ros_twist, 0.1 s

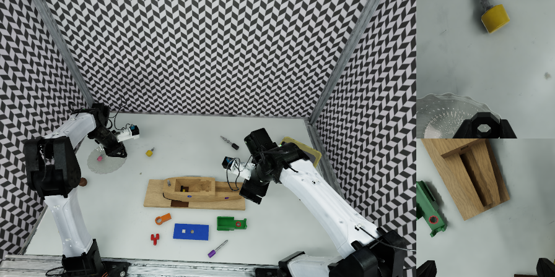R 247 -185 176, 25 11 -96, 90 -38 19, 91. L 427 323 72, 13 -22 -97, -84 -55 1, 26. Camera -110 -51 817, 65 2 -76, 4 -100 1

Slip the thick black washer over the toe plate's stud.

right_twist: {linear: {x: -0.007, y: -0.012, z: -0.002}, angular: {x: -0.01, y: 0.02, z: -0.06}}
right_gripper: {position: 0.092}
left_twist: {linear: {x: -0.043, y: -0.133, z: 0.045}, angular: {x: 0.01, y: 0.01, z: -0.29}}
left_gripper: {position: 0.000}
